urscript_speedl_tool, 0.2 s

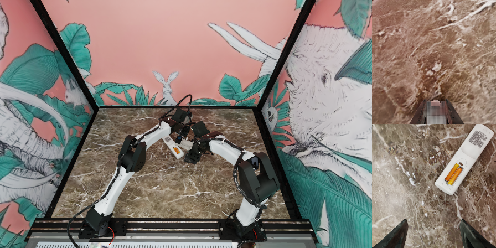R 14 790 439, -47 87 16, 33 1 94, 70. L 0 859 653, 33 82 48, 82 0 -57, 24. Camera 880, 0 77 63, 100 0 0

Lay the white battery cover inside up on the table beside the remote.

speedl(in_tool([0.006, 0.004, -0.003, -0.01, 0.01, 0.00]), a=5) # right
rq_move(57) # right
speedl(in_tool([-0.004, 0.002, 0.005, 0.00, -0.03, 0.00]), a=5) # left
rq_move(203) # left
